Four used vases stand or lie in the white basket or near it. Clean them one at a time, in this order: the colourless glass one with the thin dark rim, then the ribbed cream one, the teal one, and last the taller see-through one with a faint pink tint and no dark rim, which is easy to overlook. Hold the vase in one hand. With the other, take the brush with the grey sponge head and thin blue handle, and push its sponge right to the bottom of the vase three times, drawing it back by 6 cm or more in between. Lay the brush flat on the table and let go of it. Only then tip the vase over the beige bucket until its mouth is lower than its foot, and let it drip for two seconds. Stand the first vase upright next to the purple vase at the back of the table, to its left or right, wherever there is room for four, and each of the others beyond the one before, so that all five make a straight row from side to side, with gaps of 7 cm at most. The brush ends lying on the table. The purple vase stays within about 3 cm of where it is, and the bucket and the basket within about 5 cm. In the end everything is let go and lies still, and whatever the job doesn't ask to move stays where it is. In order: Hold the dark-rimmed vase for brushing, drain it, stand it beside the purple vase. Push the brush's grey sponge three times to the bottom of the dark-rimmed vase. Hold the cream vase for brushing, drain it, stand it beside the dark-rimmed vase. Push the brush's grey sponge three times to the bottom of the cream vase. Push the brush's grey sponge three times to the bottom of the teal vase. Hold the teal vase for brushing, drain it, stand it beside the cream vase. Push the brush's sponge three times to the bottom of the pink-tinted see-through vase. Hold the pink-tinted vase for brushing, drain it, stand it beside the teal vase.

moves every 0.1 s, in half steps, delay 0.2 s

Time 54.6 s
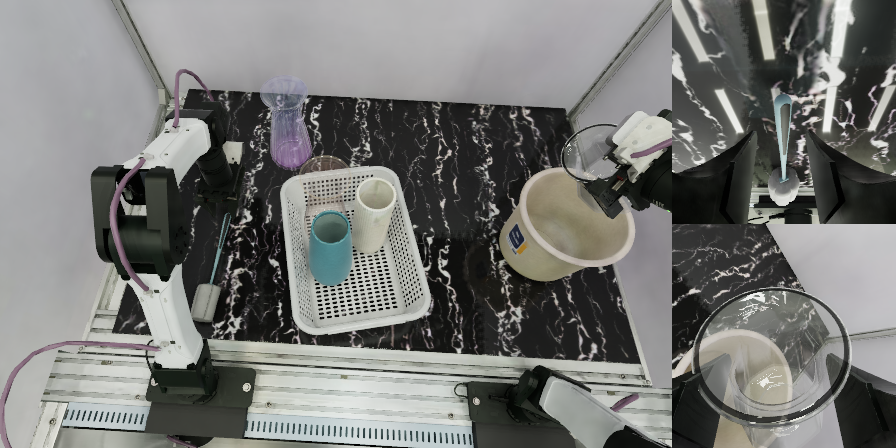C563 R601614338465542584553435555077 L440687356501600501600500492038

R559500521529516430490 L510488495494494500500
R557496519531516430490 L508494496496496500500
R557492519530518428490 L508496498
R557488517532518428490 L508496498
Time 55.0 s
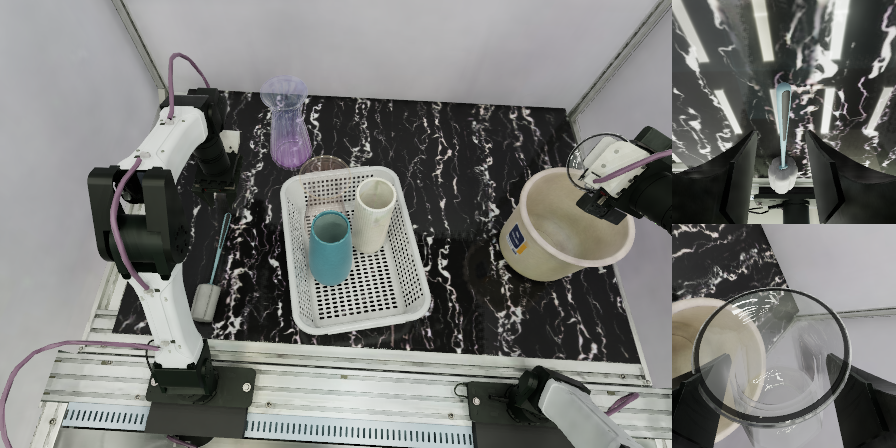C563 R607619339480543588539421548077 L440684357500600501600500493038

R555482517532520428490 L506496498
R557476515532520428490 L506494498
R557472513532522428490 L506496498
R557468511532522426490 L506496498
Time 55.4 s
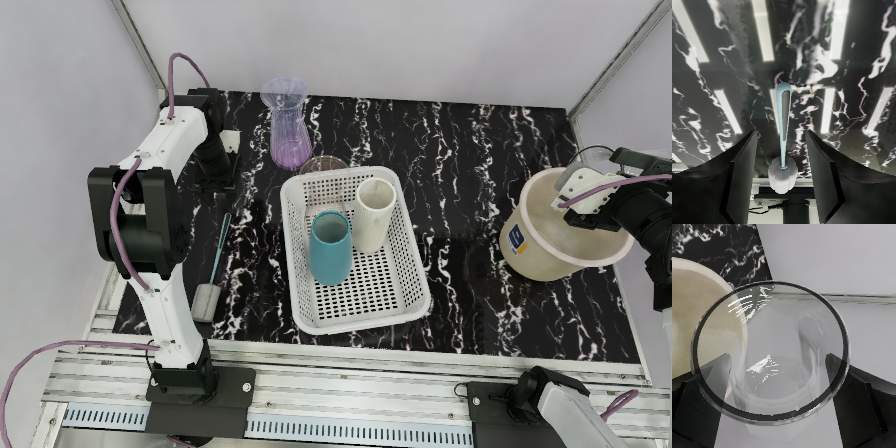C563 R612625339495541591520411541076 L440684357500600501600500493038

R557466509532524426490 L506496498
R558460505532526426490 L506496498
R558454503532526426490 L506496498
R560448501532528426490 L506496498
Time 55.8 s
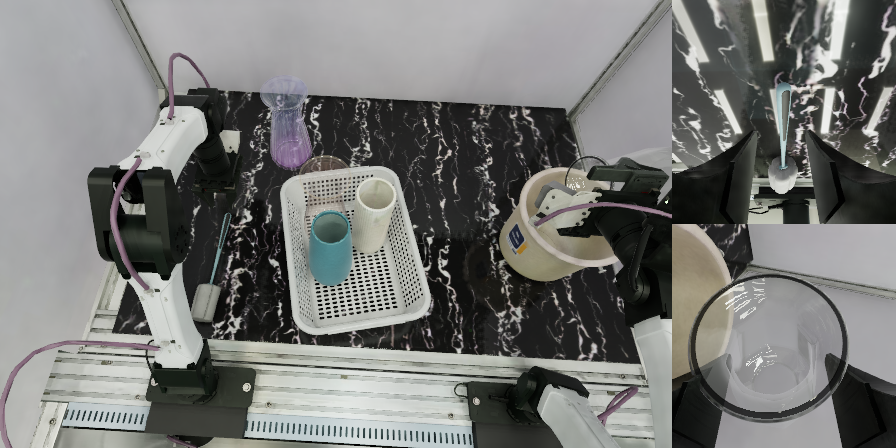C563 R616630339509536593499407537075 L440684357500600501600500493038

R560444499532528426490 L506496498
R556444497531526434490 L506496498
R552442495527524443490 L504496498
R540440496526520455490 L502496500
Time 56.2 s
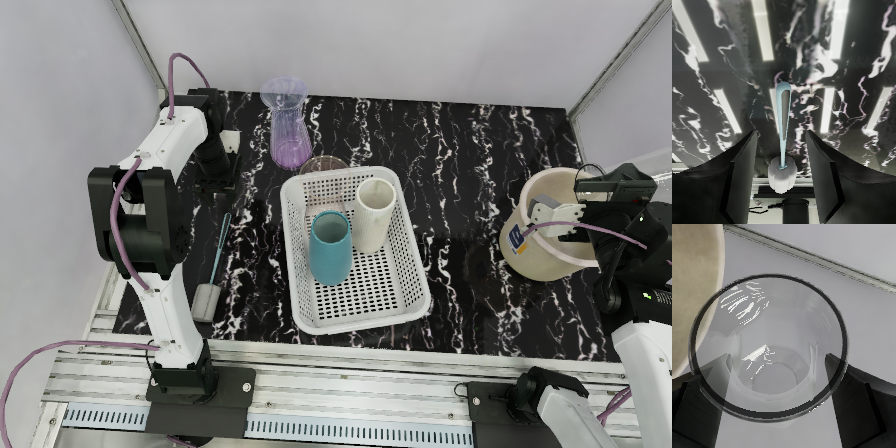C563 R621633340522529593481408533075 L440684357500600500600500493038

R530448498520516467490
R524460499515512479490
R518476499507510486490
R516488499503508490490 L502498502
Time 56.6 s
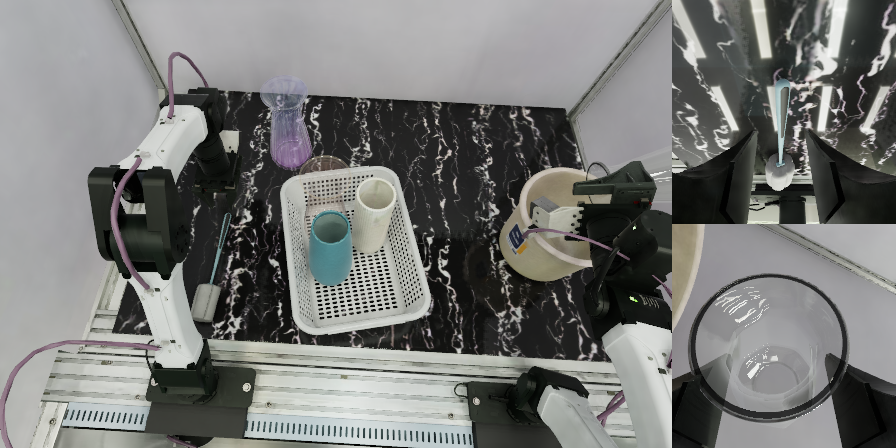C563 R624630340529519594469409529075 L440684356500600499600500495038

R514494499502508492490
R514498501500508494490
R514496501500508492490
R514492501502508492490
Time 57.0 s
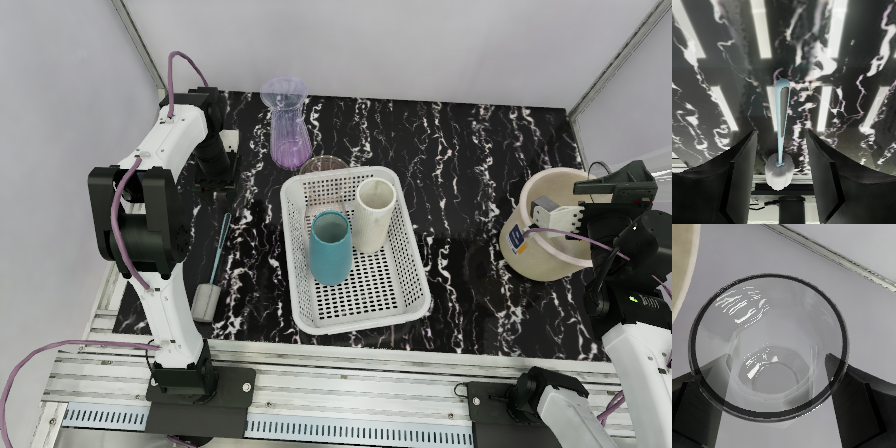C563 R624630340529520593469410529075 L440684357500600499600500495038

R514488499504508492490
R514482499506508492490
R514480499508508492490
R514480499508508492490
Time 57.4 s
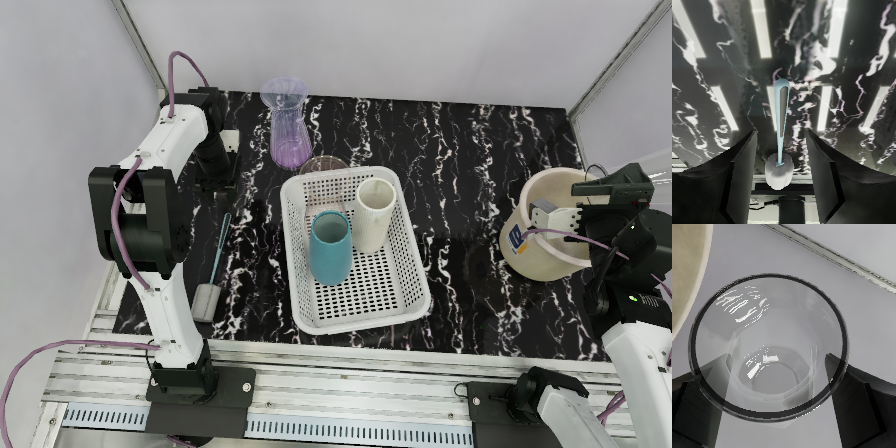C563 R624632340529523593470410531075 L440684357500600499600500495038

R514478499507508490490
R514480499507508490490
R514480501507508490490
R514478499507508490490
R514478499507508490490
R516480499507508490490
R516478499507508490490
R514478499507508490490
R514478501507508490490
R514480501507508490490
R514478499507508490490
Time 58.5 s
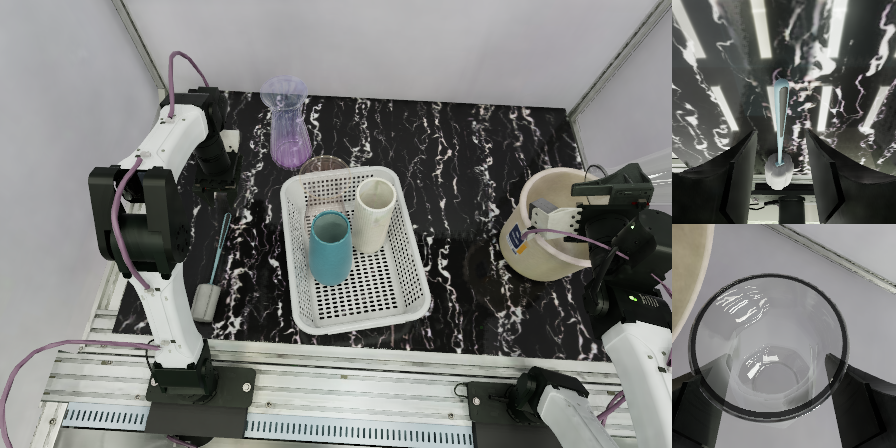C563 R624632340529523593470410532075 L440684357500600499600500495038

R516478499507508490490
R514480499507508490490
R514478501507508490490
R514478501507508490490
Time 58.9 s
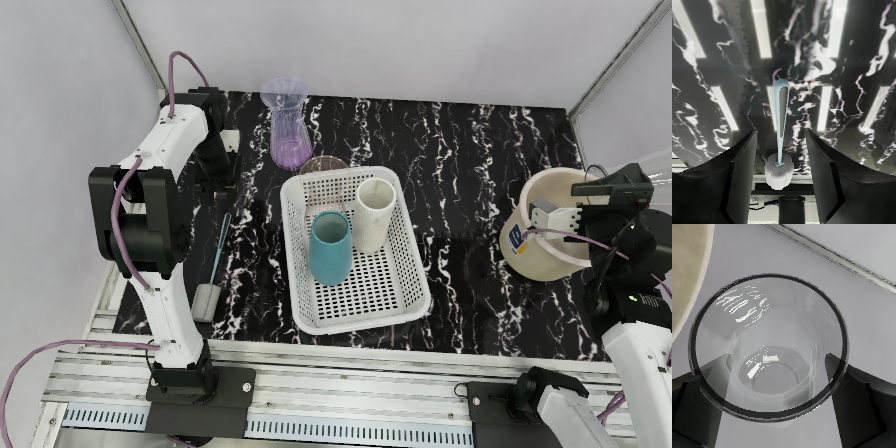C563 R624632340529523593470410532075 L440684357500600499600500495038

R516478499507508490490
R516478499507508490490
R514478499507508490490
R514478501507508490490
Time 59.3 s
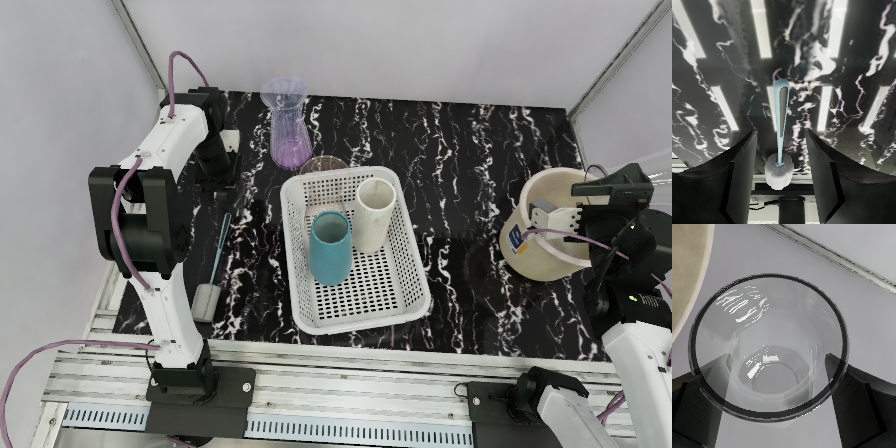C563 R624632340529523593470410532075 L440684357500600499600500495038

R514478501507508490490
R514478499507508490490
R508462508510504497490
R503444516512502503490
